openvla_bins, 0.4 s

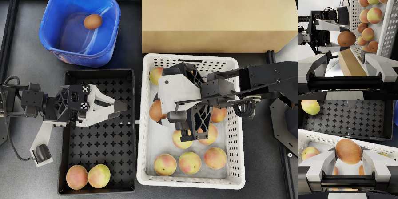R 22 24 541, -64 22 74, -13 -97 18, 41. L -65 23 510, 95 9 31, -32 24 92, 61. Camera 691, 2 -28 -96

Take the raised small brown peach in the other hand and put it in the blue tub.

123 129 123 116 121 142 143 138 129 131 126 129 127 253
